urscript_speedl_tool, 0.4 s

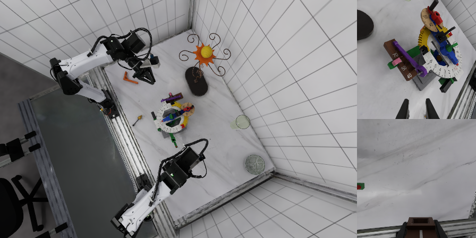R 25 761 -106, 21 98 -8, 47 -17 -87, 29. L -140 736 332, 61 61 -51, -23 -48 -85, 20. Camera 976, 0 98 17, 100 0 0

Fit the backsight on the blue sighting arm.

speedl(in_tool([0.013, -0.109, -0.032, 0.00, 0.19, 0.08]), a=5) # right
rq_move(255) # right
speedl(in_tool([0.000, 0.000, 0.000, 0.00, 0.00, 0.00]), a=5) # left
rq_move(205) # left
